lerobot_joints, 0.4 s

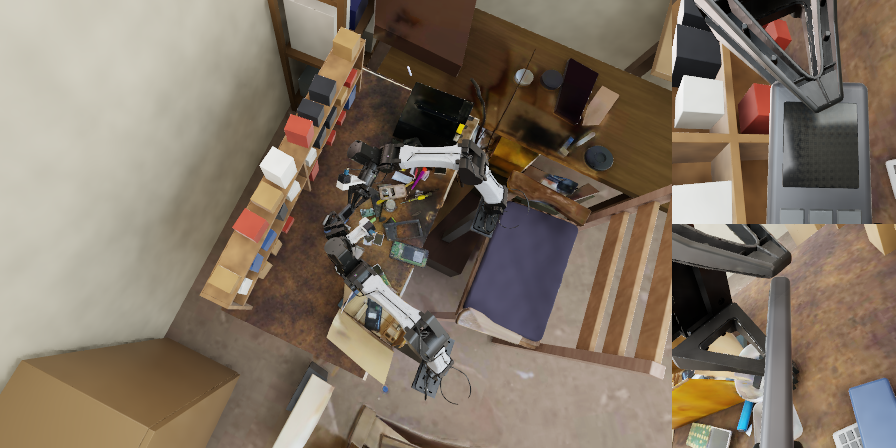R joints 12 129 106 -31 -63 -16, 481 -50 174, 7 93 -36, 81 -27 -53, 12. L joints -21 117 91 -4 31 87, 503 18 191, 49 -75 -44, -51 16 -85, 73. Camera 386 287 1325, 10 -22 -97, -91 -41 0
{"right_j1.pos": 12.3, "right_j2.pos": 128.7, "right_j3.pos": 106.2, "right_j4.pos": -30.8, "right_j5.pos": -63.1, "right_j6.pos": -15.9, "right_grip.pos": 12, "left_j1.pos": -21.2, "left_j2.pos": 117.4, "left_j3.pos": 90.5, "left_j4.pos": -4.0, "left_j5.pos": 31.5, "left_j6.pos": 87.4, "left_grip.pos": 78}

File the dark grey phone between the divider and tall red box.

{"right_j1.pos": 12.6, "right_j2.pos": 124.9, "right_j3.pos": 100.5, "right_j4.pos": -21.9, "right_j5.pos": -56.9, "right_j6.pos": -8.8, "right_grip.pos": 0, "left_j1.pos": -16.5, "left_j2.pos": 108.7, "left_j3.pos": 83.1, "left_j4.pos": -10.0, "left_j5.pos": 37.1, "left_j6.pos": 85.8, "left_grip.pos": 78}
